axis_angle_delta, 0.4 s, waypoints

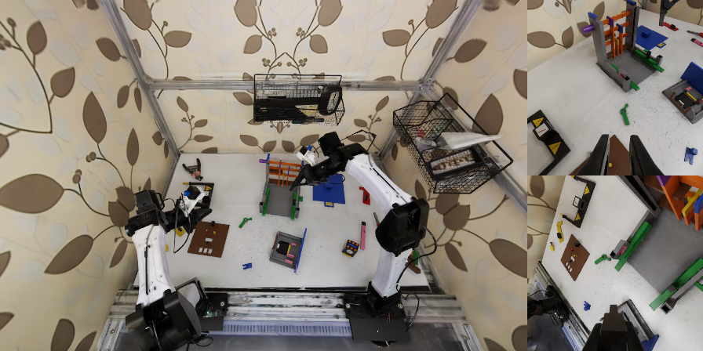R 377 -53 225, 7 68 -73, 40 -69 -60, 15. L 251 274 239, 58 -66 -47, -76 -65 -2, 19. Camera -127 70 889, 63 1 -78, 1 -100 -1

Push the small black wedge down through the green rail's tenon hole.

right position: 2.3 -1.8 -3.2; rotation: -0.35 -0.63 0.70 21.6; gripper: 0.0
left position: -0.5 -0.8 0.4; rotation: -0.84 -0.26 -0.47 3.6; gripper: 2.0
